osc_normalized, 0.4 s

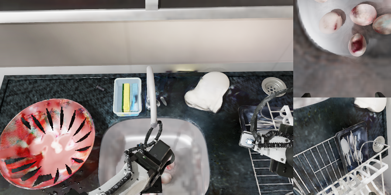R 276 -283 313, 47 -3 -88, 85 -26 46, 56. L 255 37 9, 4 4 -100, 4 -100 -4, 67. Camera 77 19 912, 49 0 -87, -2 -100 -1

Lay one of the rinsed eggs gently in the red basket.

[0.000, 0.000, 0.000, 0.000, 0.000, 0.000, -0.19, 0.007, -0.066, -0.139, -0.012, 0.022, -0.044, -0.41]
